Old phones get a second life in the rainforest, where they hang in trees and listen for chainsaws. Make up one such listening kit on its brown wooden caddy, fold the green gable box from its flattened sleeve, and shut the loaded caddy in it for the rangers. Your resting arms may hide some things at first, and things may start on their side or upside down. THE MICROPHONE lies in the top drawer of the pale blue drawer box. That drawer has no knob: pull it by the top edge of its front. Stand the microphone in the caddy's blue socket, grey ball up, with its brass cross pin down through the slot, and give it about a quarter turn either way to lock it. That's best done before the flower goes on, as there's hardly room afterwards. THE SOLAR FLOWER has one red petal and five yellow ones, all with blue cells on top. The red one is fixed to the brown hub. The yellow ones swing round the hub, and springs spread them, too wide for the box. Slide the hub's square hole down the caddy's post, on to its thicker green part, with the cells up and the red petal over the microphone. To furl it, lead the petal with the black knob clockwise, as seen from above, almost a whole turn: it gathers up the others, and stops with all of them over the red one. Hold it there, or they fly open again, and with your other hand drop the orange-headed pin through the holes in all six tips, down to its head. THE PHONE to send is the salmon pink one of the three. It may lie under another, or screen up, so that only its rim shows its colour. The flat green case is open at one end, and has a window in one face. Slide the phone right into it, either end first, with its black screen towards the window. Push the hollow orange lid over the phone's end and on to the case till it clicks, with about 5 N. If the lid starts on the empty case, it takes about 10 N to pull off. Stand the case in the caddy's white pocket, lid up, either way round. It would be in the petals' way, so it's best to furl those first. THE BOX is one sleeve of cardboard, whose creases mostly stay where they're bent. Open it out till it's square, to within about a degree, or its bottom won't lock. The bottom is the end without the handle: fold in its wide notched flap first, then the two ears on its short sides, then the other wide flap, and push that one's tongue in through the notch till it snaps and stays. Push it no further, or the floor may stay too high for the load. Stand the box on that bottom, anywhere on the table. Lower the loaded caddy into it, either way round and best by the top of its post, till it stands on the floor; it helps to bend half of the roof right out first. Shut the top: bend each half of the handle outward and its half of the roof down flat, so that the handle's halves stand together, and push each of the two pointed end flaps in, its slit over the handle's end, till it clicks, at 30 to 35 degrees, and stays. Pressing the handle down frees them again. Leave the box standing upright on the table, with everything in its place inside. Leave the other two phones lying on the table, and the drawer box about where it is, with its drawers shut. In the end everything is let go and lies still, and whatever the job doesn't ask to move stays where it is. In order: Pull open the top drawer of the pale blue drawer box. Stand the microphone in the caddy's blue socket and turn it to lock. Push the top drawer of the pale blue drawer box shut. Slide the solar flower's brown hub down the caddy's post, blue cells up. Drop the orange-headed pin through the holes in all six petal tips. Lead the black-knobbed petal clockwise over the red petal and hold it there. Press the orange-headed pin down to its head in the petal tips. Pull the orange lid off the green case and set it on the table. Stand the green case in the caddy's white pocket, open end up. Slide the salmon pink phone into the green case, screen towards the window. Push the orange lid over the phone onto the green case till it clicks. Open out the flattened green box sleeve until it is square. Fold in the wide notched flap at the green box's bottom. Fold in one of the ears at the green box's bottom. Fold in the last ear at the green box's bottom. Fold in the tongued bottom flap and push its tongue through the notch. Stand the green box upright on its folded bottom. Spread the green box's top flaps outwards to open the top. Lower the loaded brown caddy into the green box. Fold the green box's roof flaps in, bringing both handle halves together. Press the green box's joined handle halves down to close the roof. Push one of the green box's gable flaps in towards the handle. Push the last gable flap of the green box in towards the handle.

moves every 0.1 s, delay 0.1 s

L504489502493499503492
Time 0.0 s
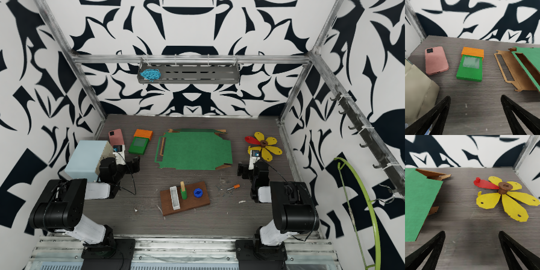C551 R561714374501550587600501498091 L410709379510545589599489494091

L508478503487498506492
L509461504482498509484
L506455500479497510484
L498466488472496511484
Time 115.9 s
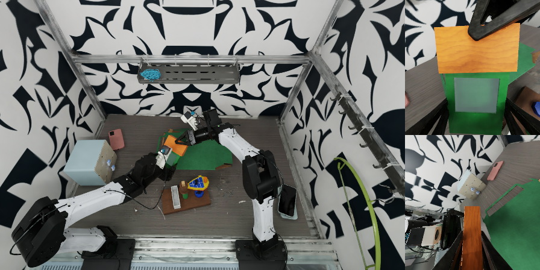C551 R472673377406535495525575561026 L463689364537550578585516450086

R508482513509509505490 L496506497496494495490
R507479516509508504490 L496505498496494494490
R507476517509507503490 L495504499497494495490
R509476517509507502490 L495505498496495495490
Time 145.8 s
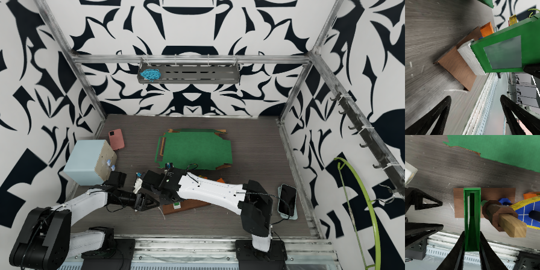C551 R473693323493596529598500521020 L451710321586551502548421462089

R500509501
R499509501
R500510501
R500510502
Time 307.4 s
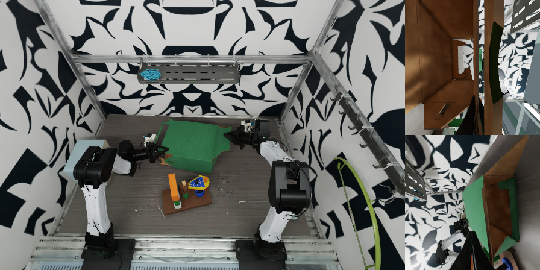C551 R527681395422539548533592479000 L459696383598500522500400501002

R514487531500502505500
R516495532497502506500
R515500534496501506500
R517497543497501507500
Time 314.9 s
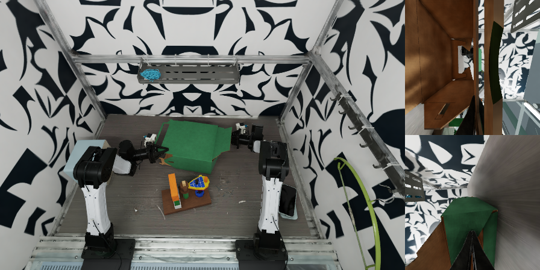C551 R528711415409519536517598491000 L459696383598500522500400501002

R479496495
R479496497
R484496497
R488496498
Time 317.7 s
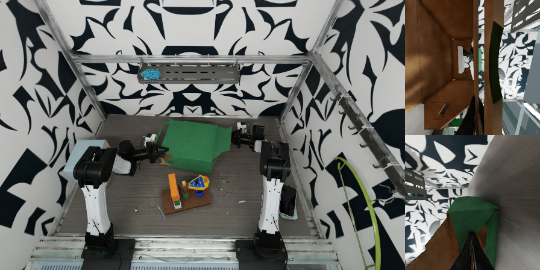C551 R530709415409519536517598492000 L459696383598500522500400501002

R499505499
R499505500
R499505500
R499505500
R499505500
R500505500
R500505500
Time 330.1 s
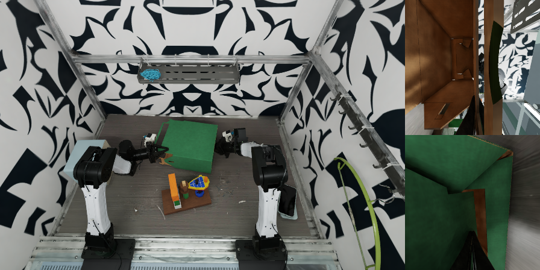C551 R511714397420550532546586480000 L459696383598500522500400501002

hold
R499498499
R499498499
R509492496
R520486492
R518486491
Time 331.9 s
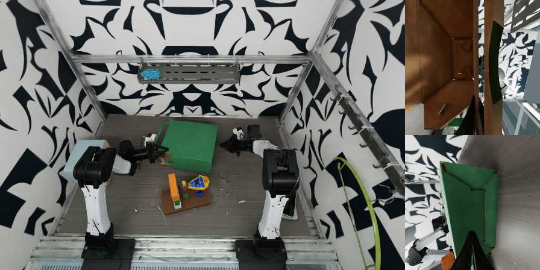C551 R524704394420550534547587484000 L459696383598500521500400501002

R504500489496499502500
R502499490497499502500
R501501490496499502500
R501502490496499501500
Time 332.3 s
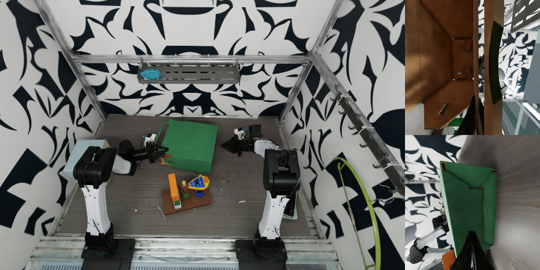C551 R525704393420549534547587484000 L459696383598500521500400501002

R501502491496499501500
R501502491496500501500
R501502493497500502500
R501502495
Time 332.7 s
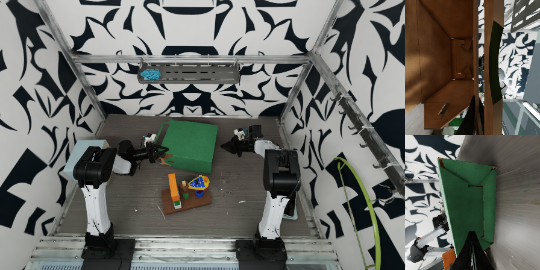C551 R525704392420550532547587483000 L459696383598500521500400501002

R500502497
R500502498
R499501499
hold
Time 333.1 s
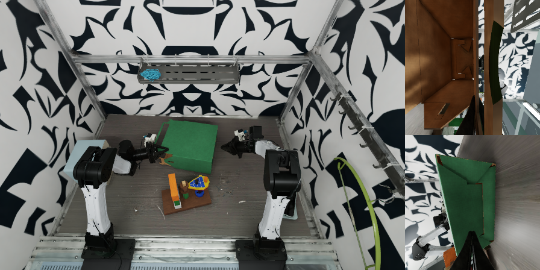C551 R525704391419549532546587482000 L459696383598500521500400501002

hold
hold
L500490499501500508498
L500479498502501516498
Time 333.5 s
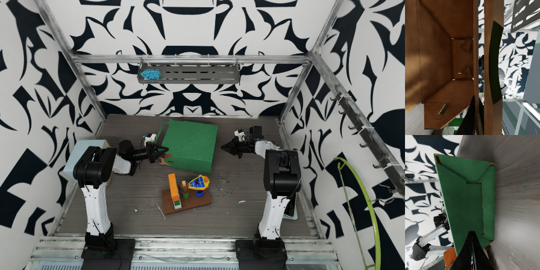C551 R525704391419549531545587481000 L459696383598501521500400501002

L500469498504502522498
L499468498507502526498
L498470499509503529498
L497471496510504531498
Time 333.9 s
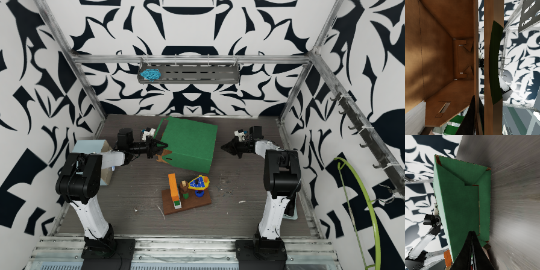C551 R525704391419549531545587481000 L459687383596518521518402503002

L492472493510505531498
L488474490511506530498
L483475489511507530498
L480473490512507529498
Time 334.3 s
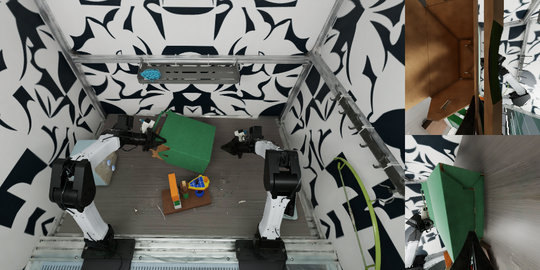C551 R525704391419549531545587481000 L458678382587545519546411499002

L479469491513508529498
L478468491514509529498
L477468492514509528498
L476470493514509528498
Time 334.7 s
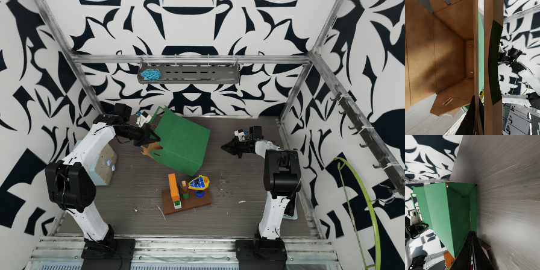C551 R525704391419549532545587481000 L452671379573566518568427492002

L473475493514510528498
L470478492514510528498
L467483491514511527498
L464485491514511527498
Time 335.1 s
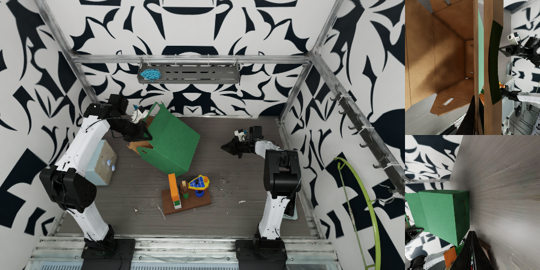C551 R525704391419549532545587481000 L445664374554582519584449482002

L462484489515511527498
L461480487516511527498
L462478487517511527498
L465479489517511526498
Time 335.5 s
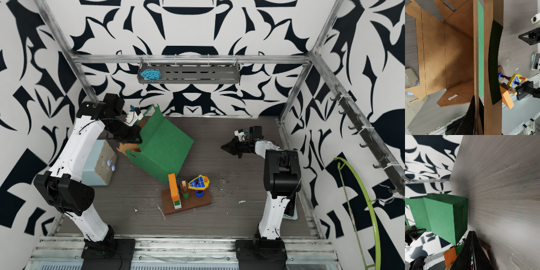C551 R525704391419549532545587481000 L435662368534592520592472472002

L475484497515509520498
L483490498515508519498
L489493500515508518498
L491494500515507517498
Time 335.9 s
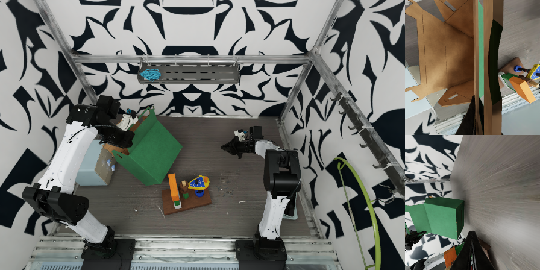C551 R525704391419549532545587481000 L428660362517595526593493464002

L492494502514506516498
L491495504512504514498
L493496506511503513498
L494496506510503512498
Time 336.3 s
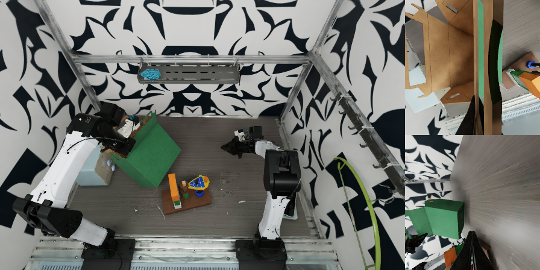C551 R525704391419549532545587481000 L427661358506594532591508459002

L494497504510503511498
L494497503509503510498
L495495505508502507498
L496494508506502505498
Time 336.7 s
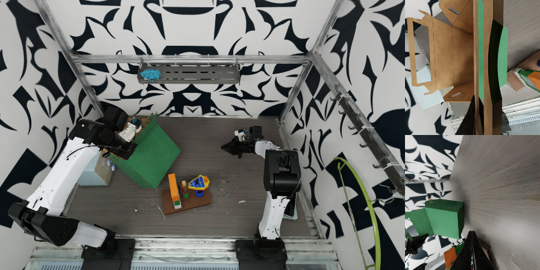C551 R525704391419549532545587481000 L426661357499593537589518458002

L497494509505501504498
L497495509504502503498
L498495509504502502498
L498495509504502502498
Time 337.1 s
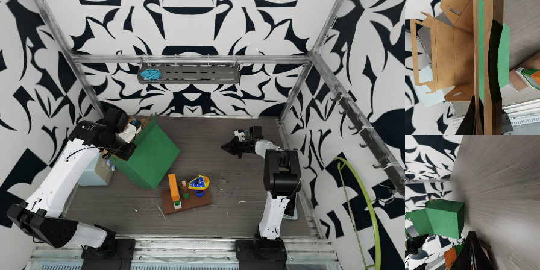C551 R525704391419549532545587481000 L426661357497592538588520458002

L499495508504502502498
L500495508504501501498
L501495507504501500498
L501495507503500499498
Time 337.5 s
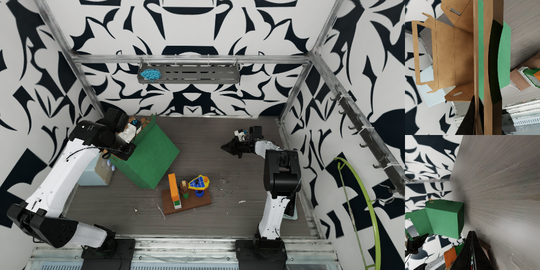C551 R525704391419549532545587481000 L425661357495592539587523457002

L502496506503500499498
L502496506503500499498
L503496506503500499498
L502496505503500498498
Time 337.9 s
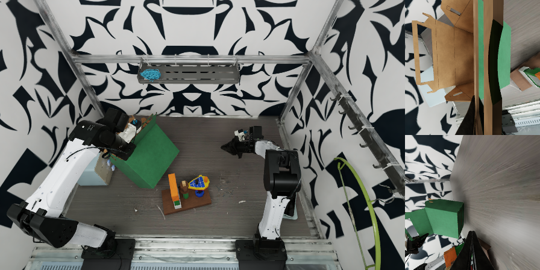C551 R525704391419549532545587481000 L425661357495592539587524456002

L502497504
L502497502
L502498500
L501498499
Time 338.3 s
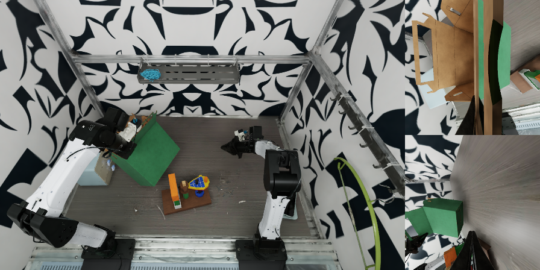C551 R525704391419549532545587481000 L425661359495591541587524457002

L501499499
L501499499
hold
hold
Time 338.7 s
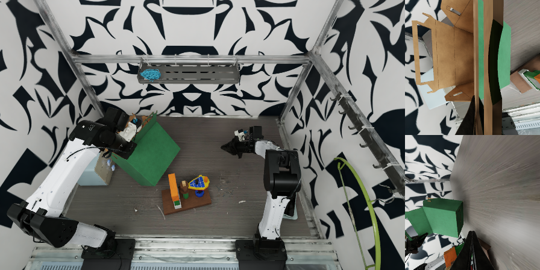C551 R525704391419549532545587481000 L426661359496591541587523456002

hold
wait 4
L493499508500498500498
L488500516501497500498
L483501524501496500498
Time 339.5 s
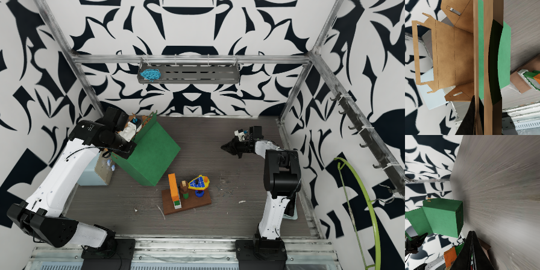C551 R525704391419549532545587481000 L425660359497591542588523457002

L482506528500496500498
L484510528498497500498
L485510527499498500498
L492512520
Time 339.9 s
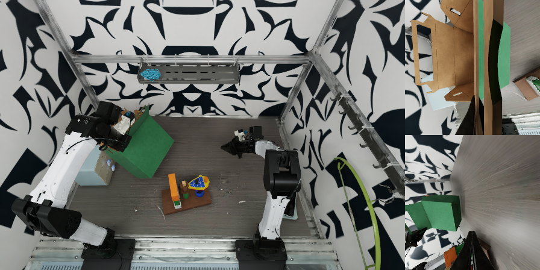C551 R525704391419549532545587481000 L418660367494590543590524464002

L497514513
L501513507
L501514504
L510513498497501502498
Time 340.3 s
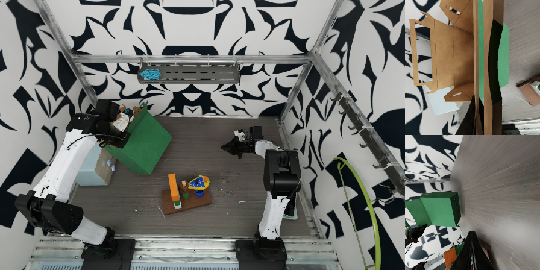C551 R525704391419549532545587481000 L417660371494589545590524464002

L518512494498500504498
L525512490499500506498
L528511488500499507498
L524509487501497507498
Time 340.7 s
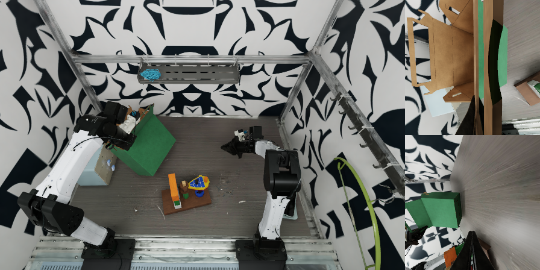C551 R525704391419549532545587481000 L424662369494589544588526461002

L521506487502495508498
L519507487503494508498
L519509487503494509498
L517512487502494510498
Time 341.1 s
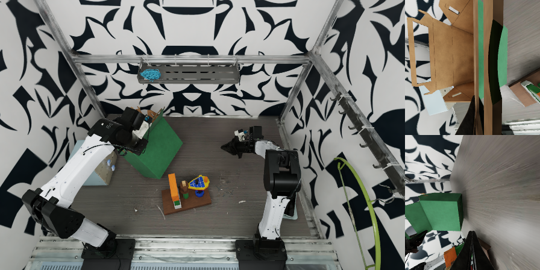C551 R525704391419549532545587481000 L434663365490588547586531460002

L516512487502494510498
L515515488502494511498
L515521488501494512498
L514525489500494513498
